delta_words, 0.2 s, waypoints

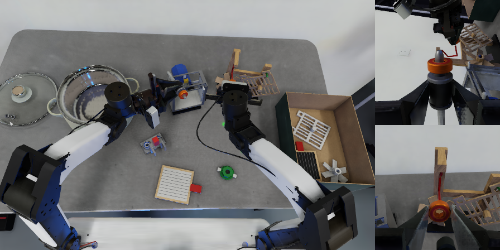R 182 649 449, 12 35 93, 99 -1 -13, 27. L 10 615 411, 90 1 45, 5 99 -13, 27. Camera 852, 5 90 43, 100 -6 0

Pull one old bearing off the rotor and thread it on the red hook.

R right 0 tipaway 0 close 27 L right 0 tipnear 1 close 27
